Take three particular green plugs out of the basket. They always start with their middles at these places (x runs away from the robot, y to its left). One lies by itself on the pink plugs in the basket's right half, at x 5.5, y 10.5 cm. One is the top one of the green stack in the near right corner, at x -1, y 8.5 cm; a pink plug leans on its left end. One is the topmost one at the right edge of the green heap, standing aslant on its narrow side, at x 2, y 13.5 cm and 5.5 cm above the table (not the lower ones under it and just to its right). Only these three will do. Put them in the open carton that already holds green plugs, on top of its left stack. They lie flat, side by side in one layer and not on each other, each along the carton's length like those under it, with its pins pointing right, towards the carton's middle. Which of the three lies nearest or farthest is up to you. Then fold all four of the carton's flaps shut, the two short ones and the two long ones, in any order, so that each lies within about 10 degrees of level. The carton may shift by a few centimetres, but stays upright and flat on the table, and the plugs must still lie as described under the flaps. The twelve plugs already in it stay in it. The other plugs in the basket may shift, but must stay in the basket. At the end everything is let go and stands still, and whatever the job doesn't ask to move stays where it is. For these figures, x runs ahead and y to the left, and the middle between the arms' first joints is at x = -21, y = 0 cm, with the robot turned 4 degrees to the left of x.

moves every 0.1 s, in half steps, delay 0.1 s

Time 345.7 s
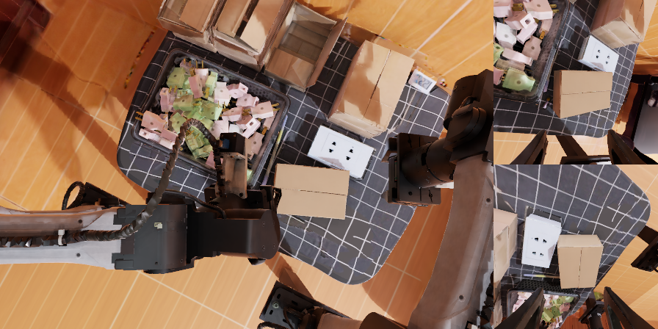C582 R559652264484598492492491401058 L509653261549581532586450494059

R496502493
R496500493
R496500493
R496500493
R496500493
R496500493
R496498493
R496498493
R496498493
R496498493
R496498493
R496498493
R496498493
done
